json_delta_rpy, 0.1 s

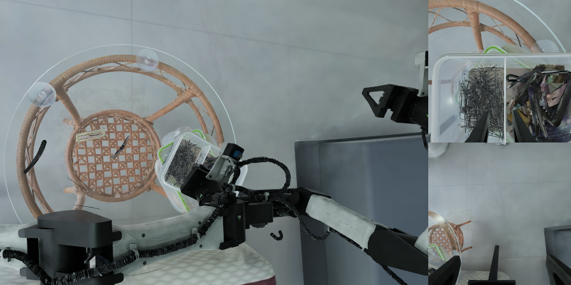R 274 -445 413, 47 0 -88, 0 -100 0, 94. L 103 -112 181, 44 -17 -88, -44 -90 -5, 26. Camera 142 202 898, 3 -44 -90, 1 -90 44

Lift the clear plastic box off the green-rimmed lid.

{"left": {"position": {"x": 0.3, "y": 0.2, "z": -4.2}, "rotation": {"roll": -0.1, "pitch": 0.1, "yaw": 0.0}}}
